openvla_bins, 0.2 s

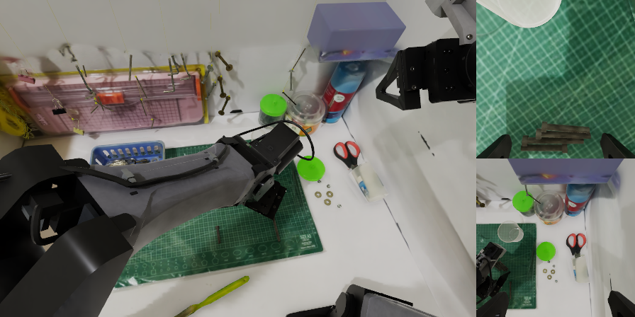R 246 -99 369, -14 -3 99, 99 -11 13, 92. L 28 77 584, 7 25 97, 90 40 -17, 82. Camera 558, 6 -52 -85

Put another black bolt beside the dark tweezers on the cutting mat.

128 128 128 128 128 128 255 128 128 128 128 128 129 227
